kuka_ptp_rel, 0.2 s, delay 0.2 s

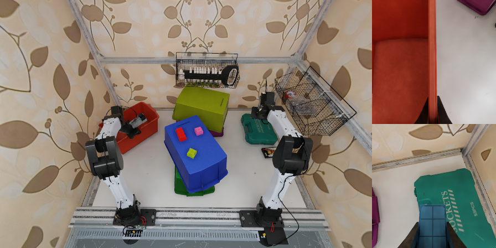R joints -6 114 101 -36 7 5, 533 -376 179, 63 -17 -75, -24 -97 2, 31. L joints 16 108 87 -48 25 60, 436 352 120, 41 -33 -85, -73 -67 -9, 8. Camera -146 47 888, 65 2 -76, 1 -100 -1

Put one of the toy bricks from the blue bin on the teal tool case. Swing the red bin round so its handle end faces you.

R: PTP_REL {A1 -0.72, A2 5.38, A3 1.53, A4 3.71, A5 0.74, A6 0.36}
R: GRIP(0.0)
L: PTP_REL {A1 2.58, A2 4.29, A3 6.15, A4 -8.88, A5 0.97, A6 12.17}
L: GRIP(0.0)
